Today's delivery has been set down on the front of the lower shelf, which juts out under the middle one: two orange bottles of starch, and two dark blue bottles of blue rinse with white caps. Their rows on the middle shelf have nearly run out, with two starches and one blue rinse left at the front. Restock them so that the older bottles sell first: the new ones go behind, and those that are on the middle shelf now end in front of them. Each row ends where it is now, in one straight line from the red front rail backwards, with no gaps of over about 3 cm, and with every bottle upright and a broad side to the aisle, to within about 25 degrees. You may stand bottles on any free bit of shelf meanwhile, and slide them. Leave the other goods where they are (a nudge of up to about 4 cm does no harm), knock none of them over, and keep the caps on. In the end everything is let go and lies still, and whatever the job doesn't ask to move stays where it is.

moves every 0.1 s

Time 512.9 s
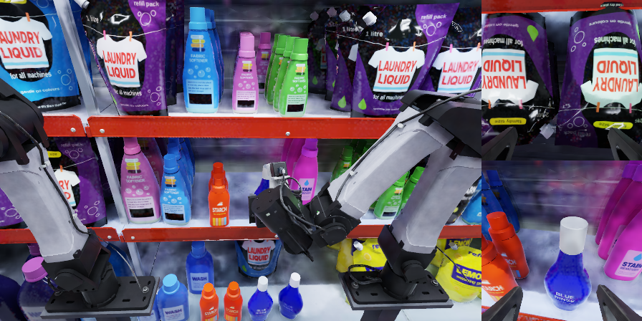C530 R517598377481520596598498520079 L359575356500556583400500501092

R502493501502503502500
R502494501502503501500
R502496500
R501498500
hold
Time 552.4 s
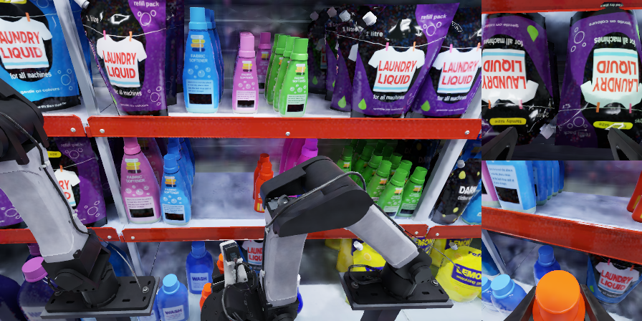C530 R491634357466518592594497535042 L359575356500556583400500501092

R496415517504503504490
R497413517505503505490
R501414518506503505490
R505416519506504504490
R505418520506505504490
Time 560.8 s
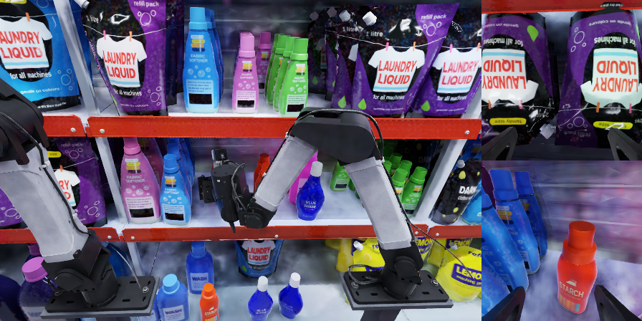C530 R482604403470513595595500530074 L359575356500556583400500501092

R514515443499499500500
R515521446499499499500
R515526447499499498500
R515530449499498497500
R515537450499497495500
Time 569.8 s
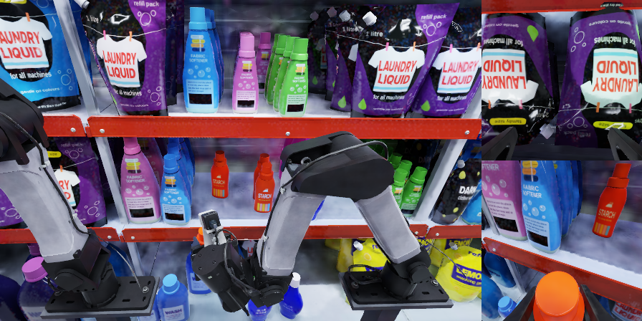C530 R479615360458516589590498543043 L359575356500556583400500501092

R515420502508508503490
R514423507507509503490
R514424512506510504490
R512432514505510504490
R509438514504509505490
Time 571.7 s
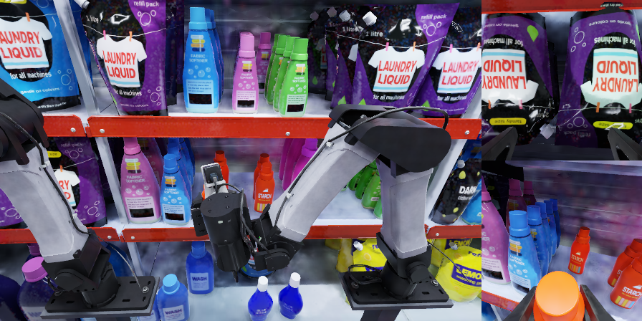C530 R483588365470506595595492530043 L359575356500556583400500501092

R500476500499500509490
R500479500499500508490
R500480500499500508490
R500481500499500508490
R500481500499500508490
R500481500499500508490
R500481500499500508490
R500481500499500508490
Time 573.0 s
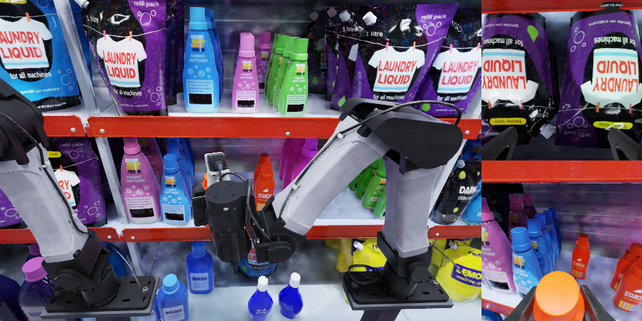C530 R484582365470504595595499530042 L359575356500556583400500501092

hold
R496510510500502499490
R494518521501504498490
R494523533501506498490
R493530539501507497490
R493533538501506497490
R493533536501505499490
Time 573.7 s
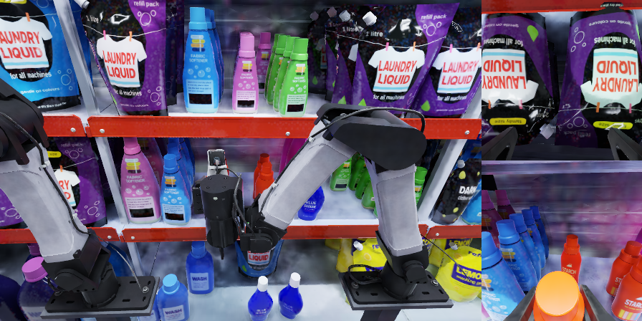C530 R484587380484503599599501516042 L359575356500556583400500501092

R494536536499503496490
R496538537498502493490
R496526540496500495490
R496518541495499496490
R495516538493498497490
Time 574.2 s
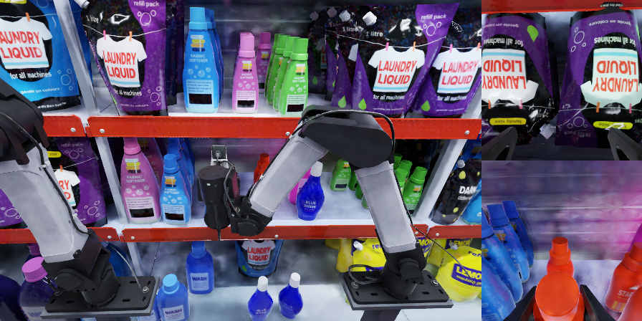C530 R486592397494505600600501506042 L359575356500556583400500501092

R495516534491496497490
R494516520492495497490
R493513507494494497490
R493508499496495499490
R493504498497495500490
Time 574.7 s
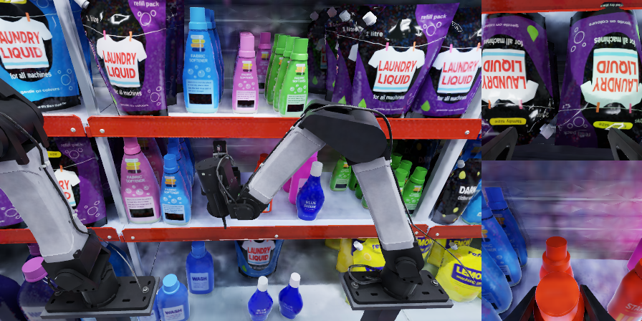C530 R487596404494512599600498506042 L359575356500556583400500501092

R494501497498496501490
R494500497499496501490
R494499497499497501490
R495499498499497501490
R495499498499497501490
R495499498499497501490
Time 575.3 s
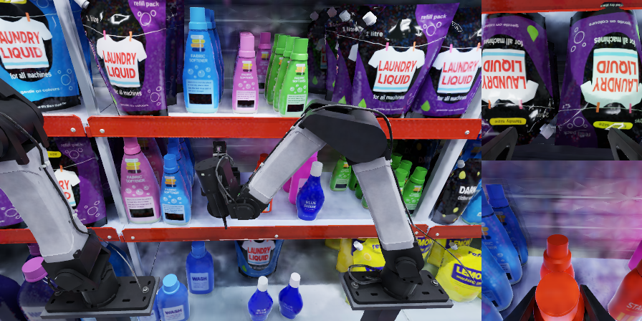C530 R486597404494513599600497507042 L359575356500556583400500501092

R494499497499497501490
R495499497499497501490
R495498498499497502490
R495498498500497502490
R495498498500497502490
R495498497500497502490
R495498498500497501490
R495498498500497502490
R495498498500497502490
R495498497500497501490
R494498497500497501490
R495498498500497502490
R495498498500497502490
R495498498500497501490
R495498497500497501490
R494501507495497503490
R494503516490496504490
R493509519488496504490
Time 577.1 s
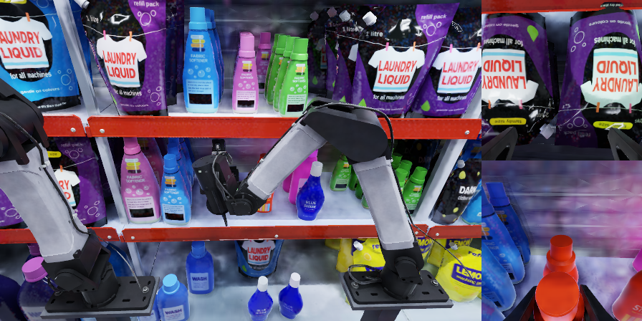C530 R485596407492517598600500508042 L359575356500556583400500501092

R496515519487497502490
R497518509490497500490
R496517501493497499490
R496513497495497499490
R497509497497498500490
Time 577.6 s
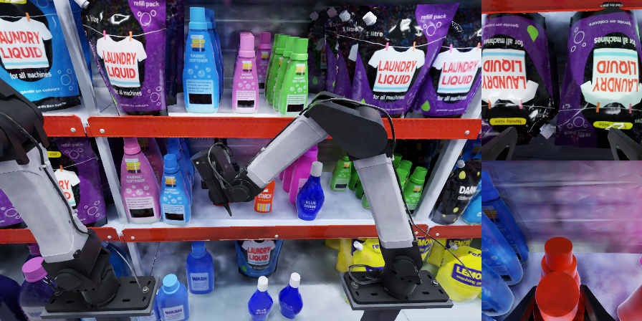C530 R485599411491524597600502508042 L359575356500556583400500501092

R496507498498498500533
R497506498498498500533
R497506498498498499528
R497508498498498499500
R498508498498498499500
R498508497498498499500
R498509497498498499500
R500505481500495499500
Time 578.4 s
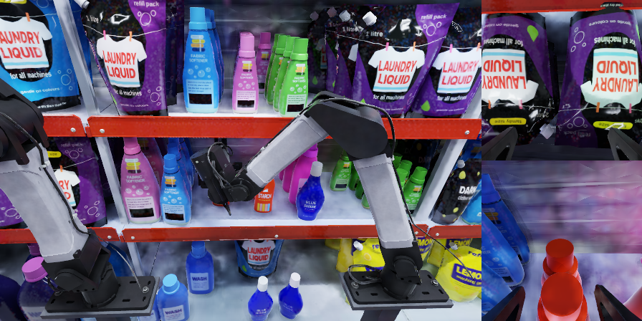C530 R485598411491524597600503508074 L359575356500556583400500501092

R501501464503493500500
R514501455504491500500
R523503451505491498500
R538504461505493496500
R545503470506495496500
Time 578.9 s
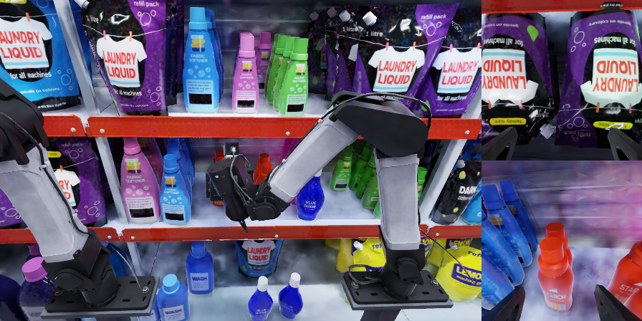C530 R492596396480519596598505519074 L359575356500556583400500501092

R547503477505494496500
R545504480505493497500
R546504487504495496500
R546506492503495496500
R541507495503495495500
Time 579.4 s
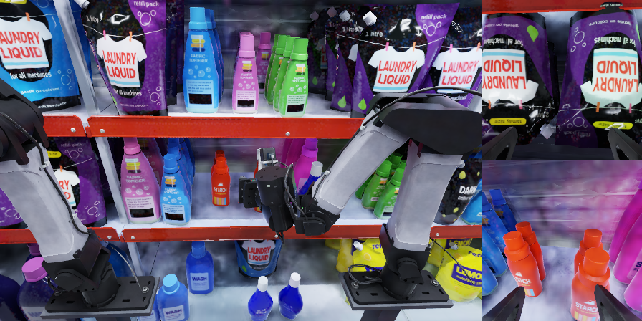C530 R512594390478514597597504522074 L359575356500556583400500501092

R537509496502495495500
R522510497501495494500
R509510497500495494500
R501511497500495494500
R501515496499495493500
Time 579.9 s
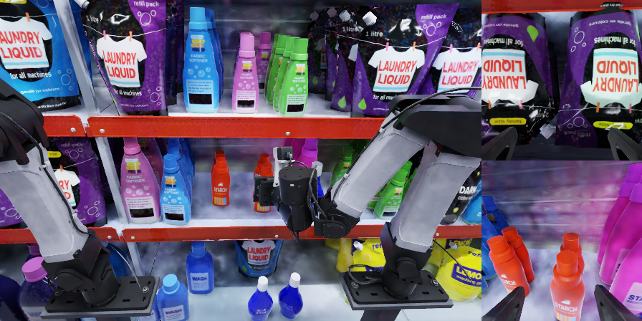C530 R519592391478511597597505522074 L359575356500556583400500501092

R501516497499495493500
R502517496498496493500
R502518496498496492500
R502518496498496492500
R502518496498496492500
R502518496498496492500
R502518496498496492500
R502518496498496492500
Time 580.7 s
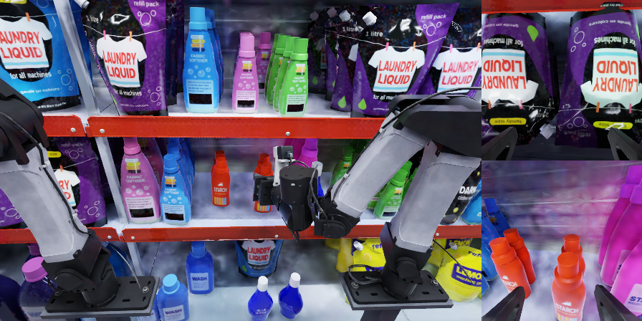C530 R519592390477510597597505522074 L359575356500556583400500501092

R502518496498496492500
R501516497498496493500
R500512498499497494500
R500509499499498496500
R500508500499499496500
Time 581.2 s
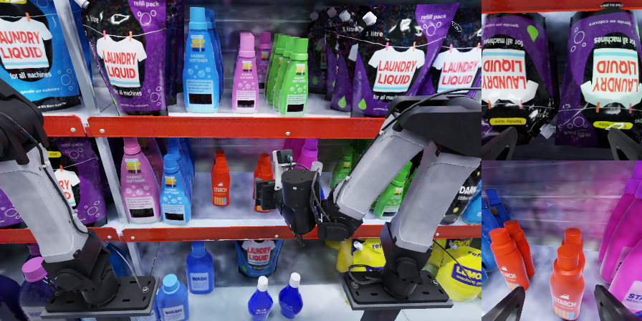C530 R520594390475512596597502525074 L359575356500556583400500501092

R500507500499500497500
R501507500499500497500
R501507500
R501507500499500497500
R501507500499500497500
R501507500499500497500
R501507500
R501507500
R501505500
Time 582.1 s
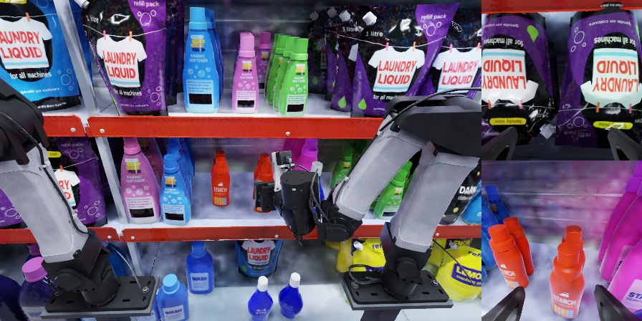C530 R520596390474513596597500526074 L359575356500556583400500501092

R501503500
hold
hold
R496504515500504499500
R493507530500508499500
R490505539501510501500
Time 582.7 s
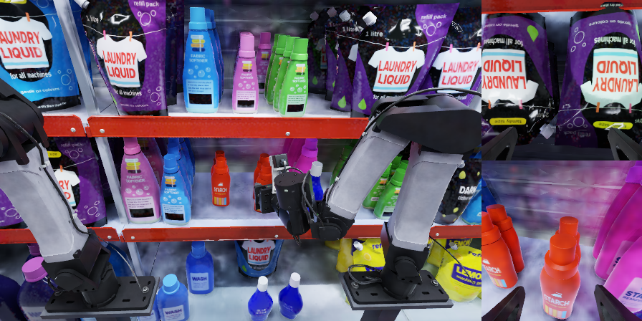C530 R521600393479516596597495522074 L359575356500556583400500501092

R486495541503509505500
R487490533504507507500
R489489528504505507500
R490488516504502507500
R491487509503501507500
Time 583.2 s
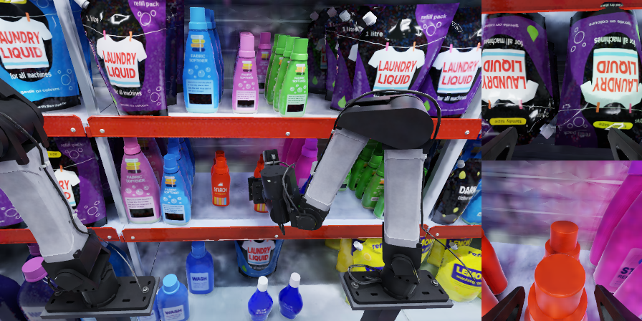C530 R519604406490517598599494511074 L359575356500556583400500501092

R491486504503500506500
R491486504503500506500
R491486504503500506460
R491486504503500506460
R492487504503500506460
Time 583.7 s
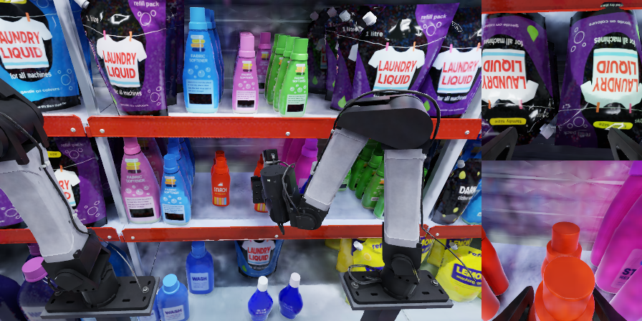C530 R519603406489516598599494512056 L359575356500556583400500501092

R492487503503500506460
R492487504503500506460
R484479496506501506490
R475471489510502507490
R463467484512502507490
R455464481512502509490
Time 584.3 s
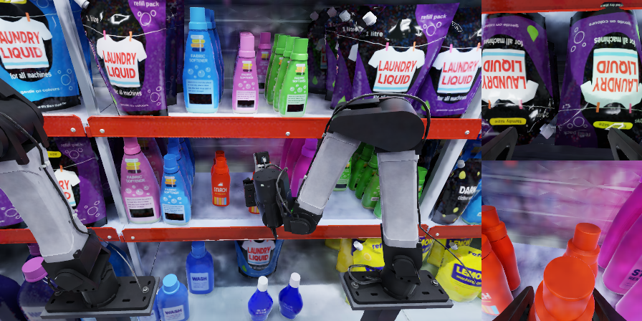C530 R511602402487513598598491515055 L359575356500556583400500501092

R453467484510503510490
R454473486506503509490
R458479490503503508490
R461484493501503507490
R476488496500504506490
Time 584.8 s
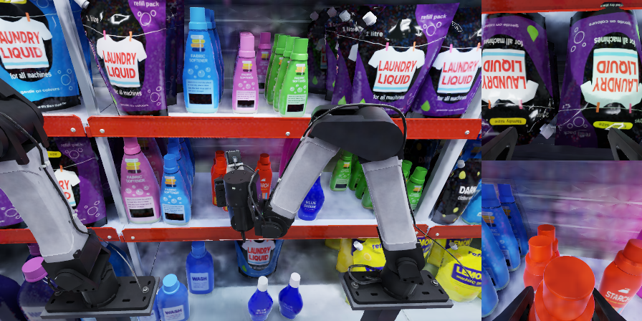C530 R493598397484508598598494517055 L359575356500556583400500501092

R488491498500504505490
R497491498500504505490
R498489499501504507490
R497487499502504508490
R496486499502503509490
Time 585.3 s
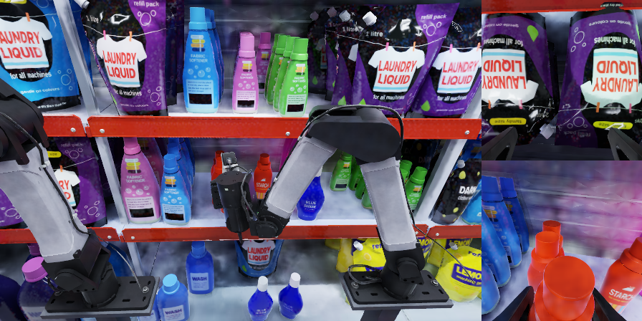C530 R492599397484510598598491516055 L359575356500556583400500501092

R496486499502503509490
R496485499502503509490
R496485499502503509490
R496485499502503509490
R496485499502503509490
R496485499502503509490
R496486499502503509490
R497489499501502507490
R498493499501501505490
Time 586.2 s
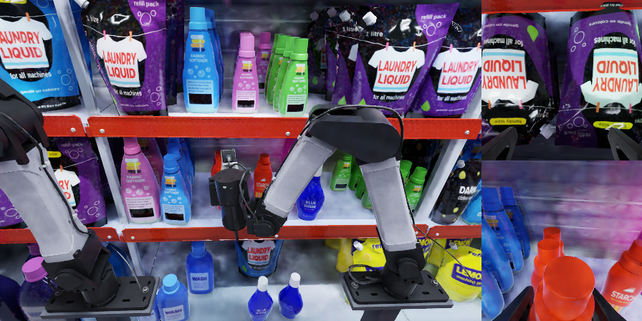C530 R491596397486508599599495514055 L359575356500556583400500501092

R500496500501501504490
R499496500501500503490
R499496500
R499497499
R499498499
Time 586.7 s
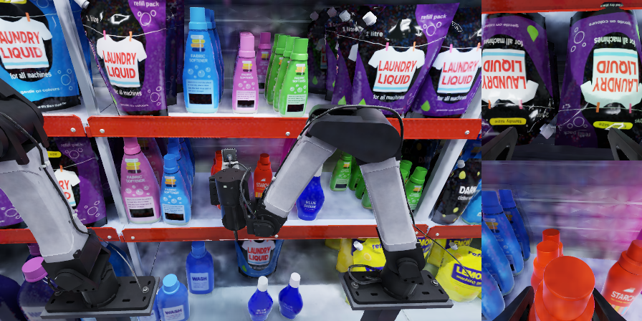C530 R492596397487507599599497514055 L359575356500556583400500501092

R499498500
R499498499
R499498499
R499498499
R499498499
R492505504499499499490
R485512509497498497490
R482517514496499495490
R483522516495498493490
R487522515495498493490
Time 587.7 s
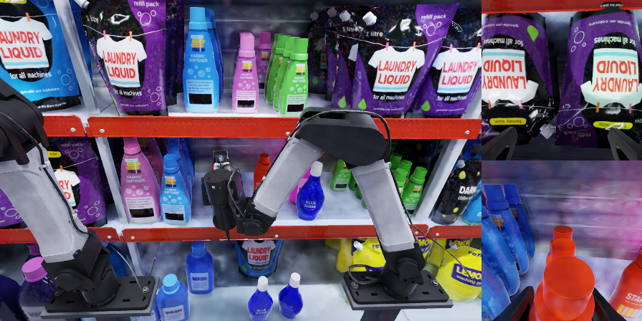C530 R486598399487509599599496514055 L359575356500556583400500501092

R491521514495498493490
R494515509496498495490
R495509506497498497490
R497506505497498498490
R498505505498499498490
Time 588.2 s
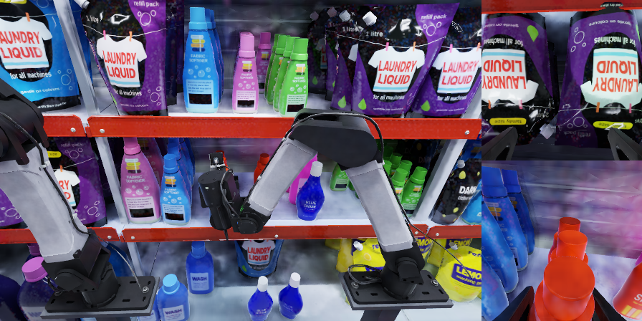C530 R485602401487512598599493514055 L359575356500556583400500501092

R499505505498499498524
R499504505498499498524
R499504505498499498521
R500507505498499498500
R501507504498499497500
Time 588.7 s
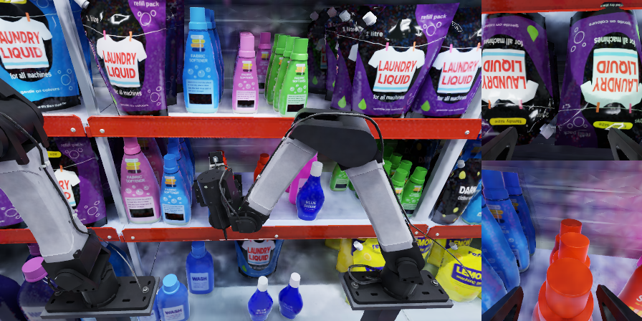C530 R484602401487512598599494514078 L359575356500556583400500501092

R501508504498499497500
R505496488499496501500
R509484471500493505500
R520482464500490505500
R526478462500489507500
R538482481500493506500
R547489498499496504500
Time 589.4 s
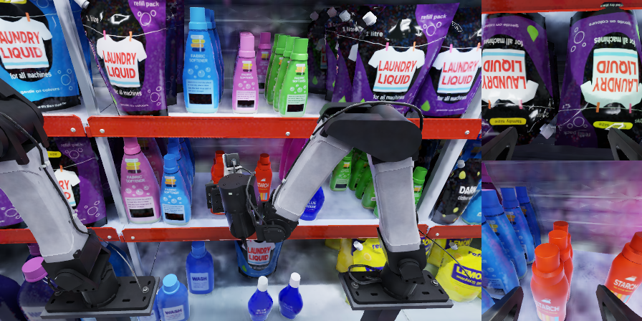C530 R493596389477510597597499523078 L359575356500556583400500501092

R549495512498497502500
R549497522
R545498527498498500500
R541500528499497499500
R533501525499497498500
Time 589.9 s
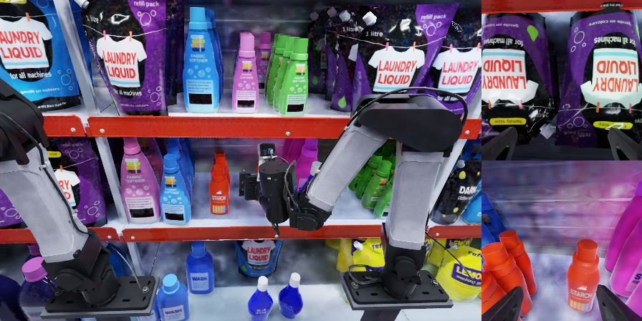C530 R513594400482511598598503518078 L359575356500556583400500501092

R528501521499496497500
R515501511499495497500
R506501502499494497500
R500503497499494497500
R501503496499494496500
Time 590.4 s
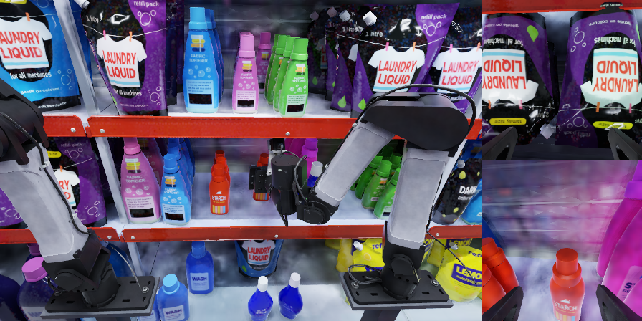C530 R518594405482511598598504518078 L359575356500556583400500501092

R502503496499495496500
R503503497499496496500
R503504497499496496500
R503504497499496496500
R503504497499496496500
R504504497499496496500
R504504497499497496500
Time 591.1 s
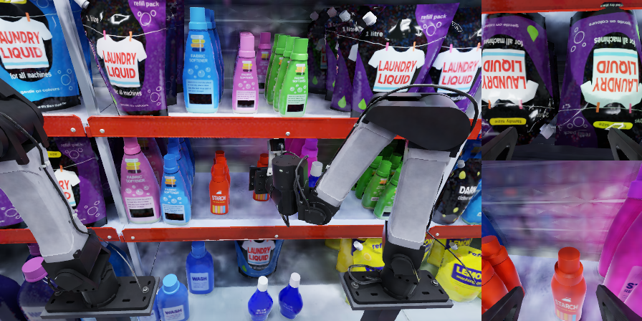C530 R518594404480511597598503520078 L359575356500556583400500501092

R503503498499498497500
R503502499499498497500
R503502499499498497500
R503503499499498497500
R503504499499498497500
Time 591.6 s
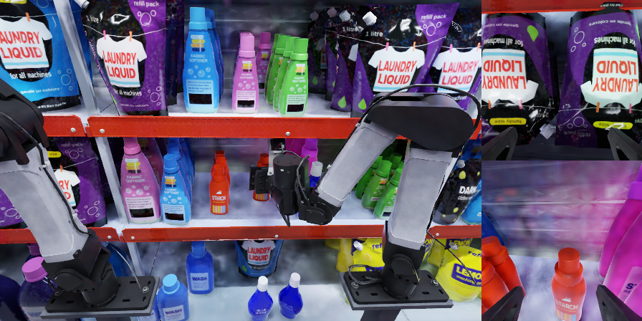C530 R518593404480511597598503520078 L359575356500556583400500501092

R503504499499498496500
R503504499499498496500
R503504499499498496500
R503504499499499497500
R503504499499499497500
R503504500499499497500
R503504500499499497500
R503504500499499497500
R503504499499499497500
R503504499499499497500
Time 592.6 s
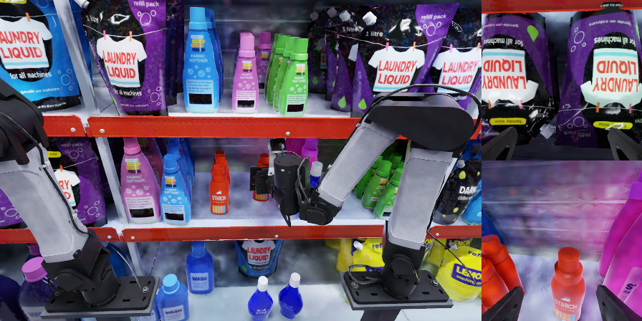C530 R518594404479511597598502521078 L359575356500556583400500501092

R502503499
R502503500
R502503500
R499510514498503497500
R497517528498506497500
R496522538497509495500
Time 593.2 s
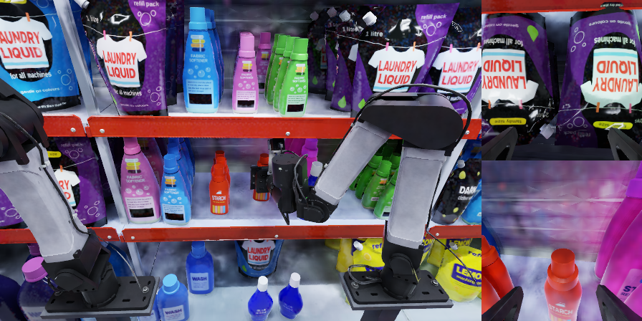C530 R519595407482512598598501518078 L359575356500556583400500501092

R494523540496509494500
R494516533497507495500
R496515527497505495500
R497515516497503495500
R497514508497501495500
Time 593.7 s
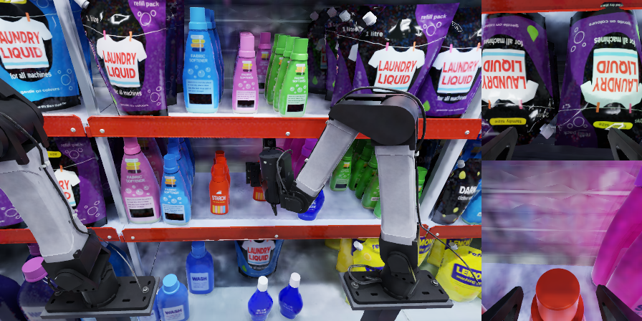C530 R519600420493515599600497507078 L359575356500556583400500501092

R496511503497500496500
R496509503498500497500
R496509503498500497460
R496508503498500497460
R495508503498499497460
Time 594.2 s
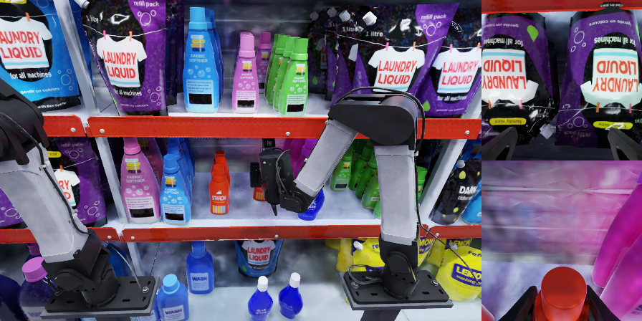C530 R519601420493515599600497508048 L359575356500556583400500501092

R496508503498500497460
R496508503498500497460
R496508503498500497460
R492496495504502500490
R487484487510504502490
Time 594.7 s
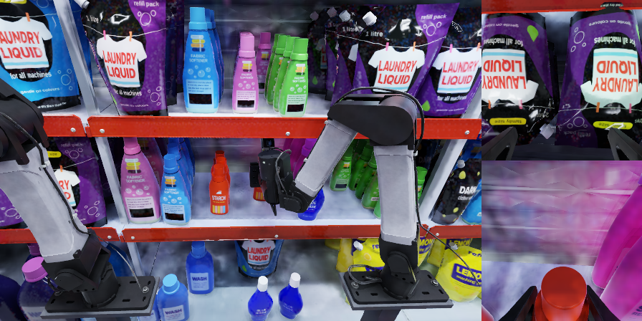C530 R518601419493515599600495507048 L359575356500556583400500501092

R484480475512506503490
R480477466513506504490
R481478462510506505490
R483479462508507506490
R483484463505506503490
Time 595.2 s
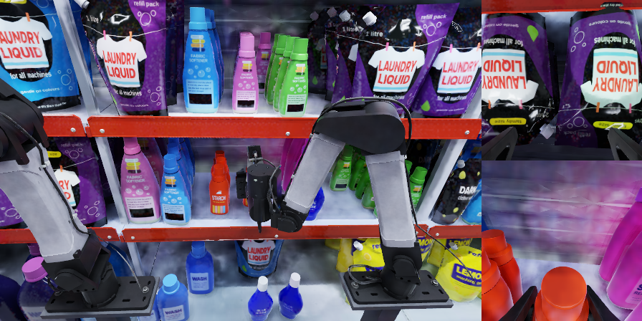C530 R508597404492505600599492508048 L359575356500556583400500501092

R482491463502505500490
R479495466500504499490
R476497469498504498490
R474499477498503499490
R475502483497503500490
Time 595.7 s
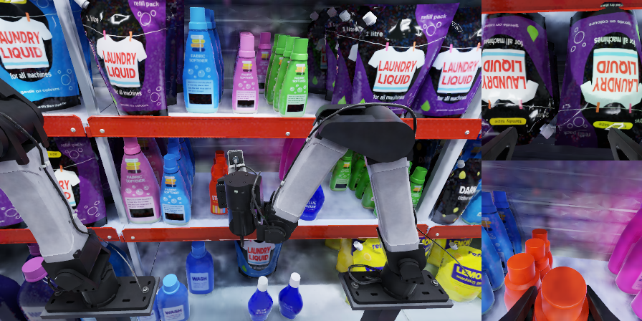C530 R496594392490505599599492510048 L359575356500556583400500501092

R486505491498503500490
R495507495498504499490
R502507498499504499490
R501505498500504500490
R500502498500503502490
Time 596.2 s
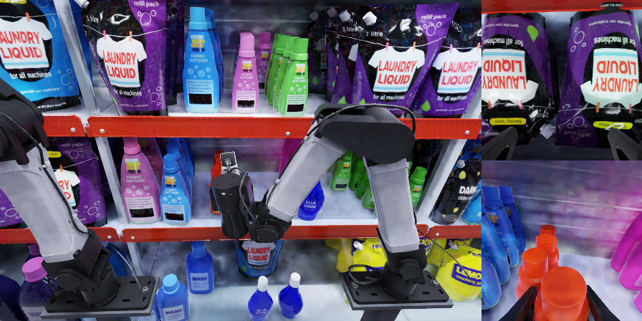C530 R494595390491507599599489510048 L359575356500556583400500501092

R500501498500503502490
R500500498501503503490
R500499498501503503490
R500499498501503503490
R500498498501503504490
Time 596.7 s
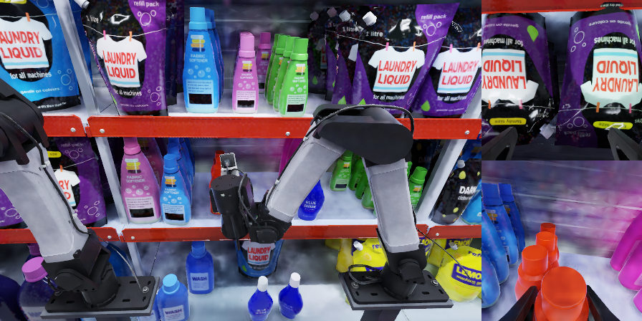C530 R494596390491508599599488510048 L359575356500556583400500501092

R500497498501503504490
R500497498501503504490
R500497498501503504490
R500497498501503503490
R500497498501503503490
R500498498501503503490
R499498498501502503490
R499498498500502503490
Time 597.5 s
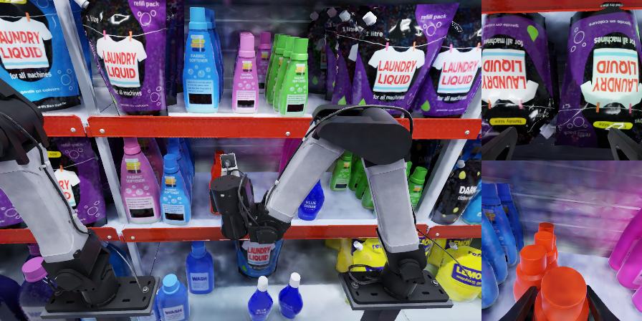C530 R494596390492507599599488509048 L359575356500556583400500501092

R498497498500502504490
R499497498500502503490
R499497498501502503490
R500498498
R500498498
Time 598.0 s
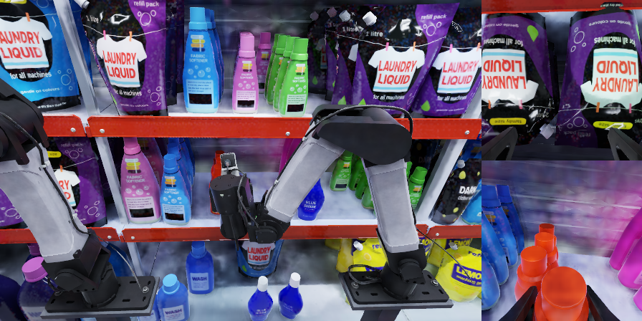C530 R494596390492507599599490508048 L359575356500556583400500501092

R500498498
R500498498
R500498498
R491502497499501502490
R483505495499501503490
R478509495497501503490
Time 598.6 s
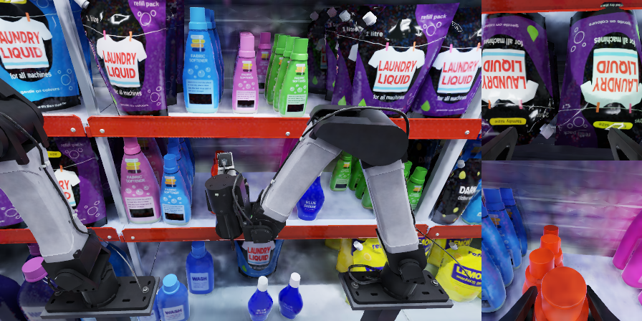C530 R490595390492507599599493508048 L359575356500556583400500501092

R479514495496501502490
R487515498495503502490
R492515500495504502490
R499513500496503500490
R502511500498503499490
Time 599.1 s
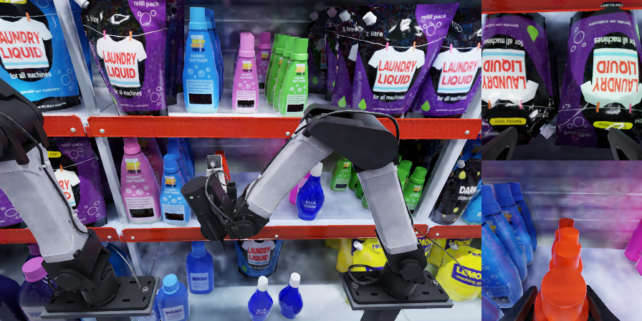C530 R484598389492512599600497508048 L359575356500556583400500501092

R504509500
R503506500
R503503500500502500532
R502502500500502500532
R502502500500502500526
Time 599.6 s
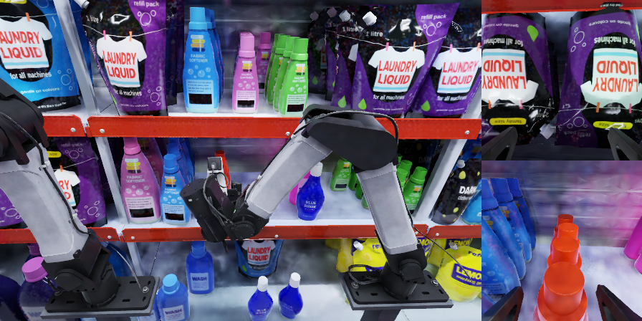C530 R485599389493513599600497508078 L359575356500556583400500501092

R502502500
R503503500
R504504500
R508506485500499499500
R512508471499497501500
